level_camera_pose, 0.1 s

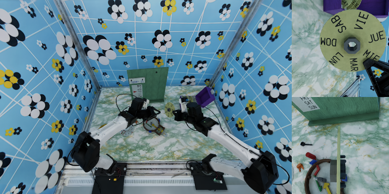R 182 691 435, -48 57 67, 87 41 27, 2. L 63 685 421, 82 48 31, 51 -86 0, 44. Camera 893, -1 77 64, 100 2 0
R546673359452557567587541527002 L516671355582548531551414500044

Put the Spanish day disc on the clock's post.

R541673355448552567584547529000
